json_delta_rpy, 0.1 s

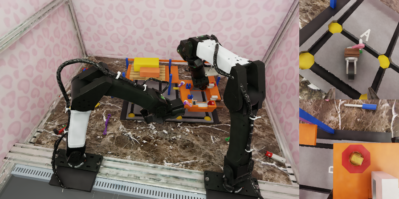R 367 -182 169, 22 -37 -90, -97 -19 -16, 31. L 267 48 77, 69 29 -66, 58 -77 26, 41. Camera -278 -32 746, 67 10 -74, 15 -99 0

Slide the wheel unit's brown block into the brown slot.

{"right": {"grip": 0.00}, "left": {"position": {"x": 5.7, "y": 2.0, "z": -5.1}, "grip": 0.40}}
